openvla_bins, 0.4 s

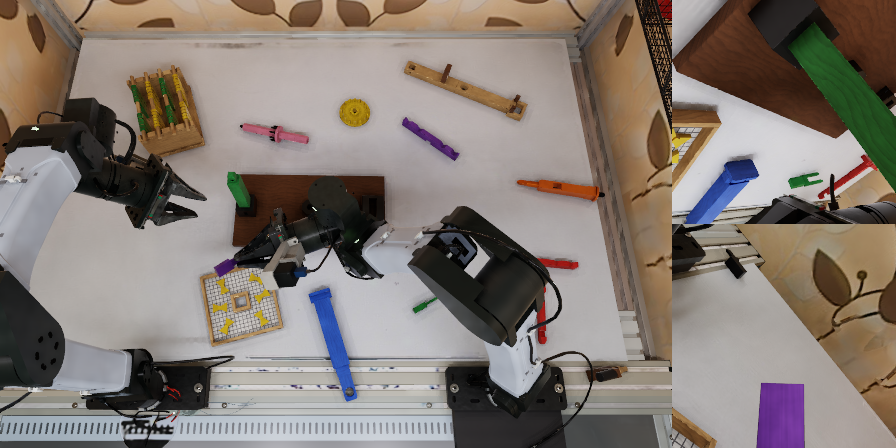R -153 57 754, -94 34 2, -31 -83 -46, 9. L -232 -32 755, 66 22 71, 50 -84 -21, 31. Camera 856, 0 -33 -94

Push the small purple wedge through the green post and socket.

138 125 125 133 121 125 0 130 147 110 178 133 160 76
